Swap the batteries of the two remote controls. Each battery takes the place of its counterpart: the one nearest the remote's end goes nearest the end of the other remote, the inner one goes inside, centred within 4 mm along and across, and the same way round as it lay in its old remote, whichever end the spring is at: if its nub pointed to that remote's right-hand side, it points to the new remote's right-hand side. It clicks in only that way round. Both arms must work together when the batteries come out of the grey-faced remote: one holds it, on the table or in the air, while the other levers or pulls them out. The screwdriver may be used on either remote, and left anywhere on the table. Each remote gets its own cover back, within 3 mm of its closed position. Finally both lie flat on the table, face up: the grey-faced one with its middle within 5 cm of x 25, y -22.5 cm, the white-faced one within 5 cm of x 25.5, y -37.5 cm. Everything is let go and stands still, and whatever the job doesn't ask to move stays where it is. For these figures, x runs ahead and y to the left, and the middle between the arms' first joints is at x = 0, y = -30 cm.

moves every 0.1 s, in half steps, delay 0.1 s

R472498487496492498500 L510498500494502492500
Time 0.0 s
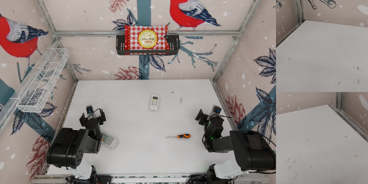C550 R611696370532524592594506466094 L430695370465519592594504534093

R446494474492484499500 L523496500486506483500
R427490463490478497500 L531492501483508475500
R423490461489478496500 L537490504482508471500
R425506457483480495500 L537508501474510470500
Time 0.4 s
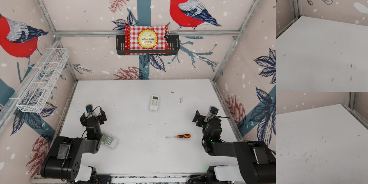C550 R602693367523524594597505475094 L433692370469524592595499532093

R430516456478480495500 L536518497469510471500
R433518454477482493500 L536516497471510470500
R432518452477482493500 L539510497471510470500
R433518454477482493500 L540508496472510468500
